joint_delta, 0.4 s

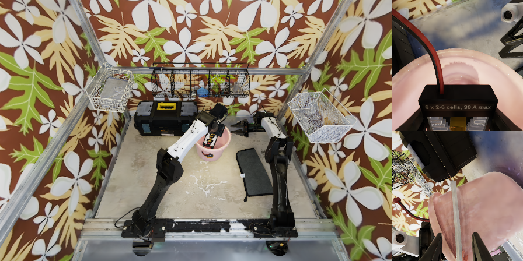R joints -3 154 141 -84 -81 22, 507 -160 140, 3 98 -17, -50 -13 -86, 32. L joints -41 137 146 -67 -9 -14, 459 -39 196, 50 -20 -84, -40 -91 -3, 67. Camera -117 66 894, 63 0 -78, 0 -100 0

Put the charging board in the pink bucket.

R500500500500500500501 L502420283675497496489
